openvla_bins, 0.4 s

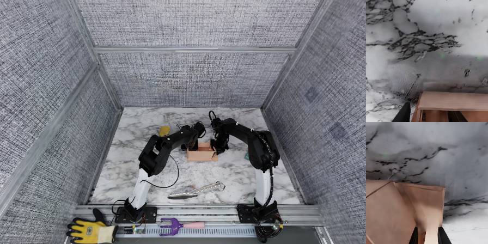R 204 195 953, -13 75 65, 99 10 9, 22. L 36 170 979, -3 44 90, 100 1 3, 40. Camera 881, 0 -64 -77

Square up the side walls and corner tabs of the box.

123 128 128 128 128 128 49 128 128 128 128 128 128 110
